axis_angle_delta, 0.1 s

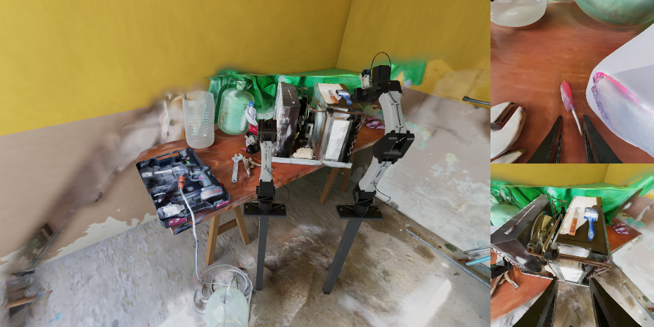R 347 -219 466, 87 9 -48, 10 -100 0, 46. L 546 318 16, 54 55 -64, 71 -71 -1, 29. Camera -818 308 874, 82 2 -58, 3 -100 1

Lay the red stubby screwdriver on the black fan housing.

right position: 0.0 0.0 0.0; rotation: -0.27 0.31 -0.91 0.1; gripper: 4.6
left position: -0.1 -0.1 -0.2; rotation: -0.02 0.96 -0.27 0.6; gripper: 2.9
